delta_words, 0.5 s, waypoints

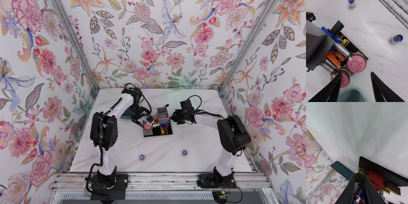R 154 819 521, -47 78 41, 10 51 -86, 16. L -45 741 438, 42 89 -18, -63 14 -77, 66. Camera 882, 1 77 63, 100 -1 0

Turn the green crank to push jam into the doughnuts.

R right 3 down 25 near 20 tipaway 0 close 6 L right 0 ccw 1 open 1
